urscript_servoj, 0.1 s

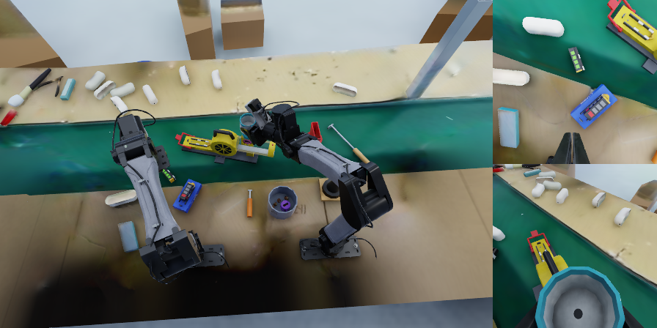R joints 26 87 58 4 -16 -10, 395 18 200, 65 63 -43, 70 -71 1, 56. L joints 20 69 78 -77 1 1, 233 320 230, 34 13 -93, 34 -94 -1, 3. Camera -193 49 982, 48 -1 -88, -6 -100 -2
servoj([0.4489, 1.5216, 1.0047, 0.0691, -0.2847, -0.1663]) # right
rq_move(100) # right
servoj([0.3577, 1.1991, 1.3600, -1.3399, 0.0097, 0.0106]) # left
rq_move(248) # left

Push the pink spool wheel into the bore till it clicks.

servoj([0.4493, 1.5456, 1.0049, 0.0629, -0.2852, -0.1641]) # right
rq_move(215) # right
rq_move(250) # left
